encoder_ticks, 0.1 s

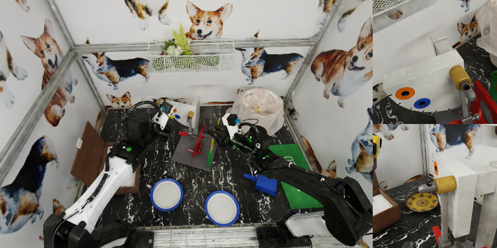R joints 28 77 43 32 -22 0, 348 -45 277, 63 77 -6, 77 -63 -2, 31. L joints -22 70 61 -9 10 16, 366 124 325, 80 -52 -30, -59 -78 -21, 19. Camera -128 69 894, 63 -1 -77, -3 -100 -1
2362,2927,2534,2415,1793,2046,31,1798,2846,2744,1951,2164,2230,19

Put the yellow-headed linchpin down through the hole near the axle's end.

2354,2933,2530,2450,1767,2030,31,1753,2892,2726,2127,2084,2151,0
